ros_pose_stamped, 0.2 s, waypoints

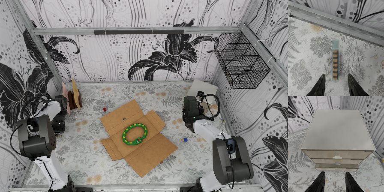R 427 -339 148, 75 -43 -50, -50 -87 0, 34. L 312 466 66, -17 47 -87, 94 34 0, 39. Camera -117 -38 910, 63 0 -78, -1 -100 0
right_pose: {position: {x: 0.4271, y: -0.3392, z: 0.1478}, orientation: {x: 0.836, y: -0.223, z: 0.485, w: 0.129}}
right_gripper: {position: 0.0342}
left_pose: {position: {x: 0.3117, y: 0.4665, z: 0.0655}, orientation: {x: -0.555, y: -0.792, z: -0.148, w: 0.208}}
left_gripper: {position: 0.0391}

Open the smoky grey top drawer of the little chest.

right_pose: {position: {x: 0.4412, y: -0.3502, z: 0.1381}, orientation: {x: 0.839, y: -0.223, z: 0.479, w: 0.128}}
right_gripper: {position: 0.0380}
left_pose: {position: {x: 0.3118, y: 0.4665, z: 0.0660}, orientation: {x: -0.553, y: -0.793, z: -0.149, w: 0.210}}
left_gripper: {position: 0.0400}
